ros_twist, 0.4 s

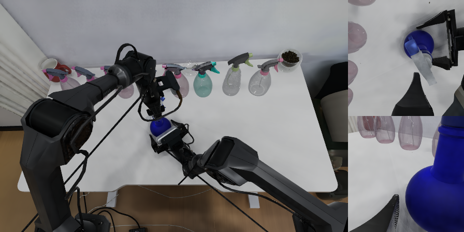R 374 126 34, 78 56 -28, 59 -81 0, 99. L 379 128 200, 0 1 -100, -93 -37 0, 55. Camera 2 -1 850, 47 9 -88, 0 -100 -10

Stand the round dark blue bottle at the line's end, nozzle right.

right_twist: {linear: {x: 0.015, y: 0.003, z: 0.003}, angular: {x: -0.10, y: 0.07, z: 0.31}}
right_gripper: {position: 0.100}
left_twist: {linear: {x: -0.001, y: 0.000, z: 0.049}, angular: {x: -0.04, y: -0.09, z: 0.00}}
left_gripper: {position: 0.056}
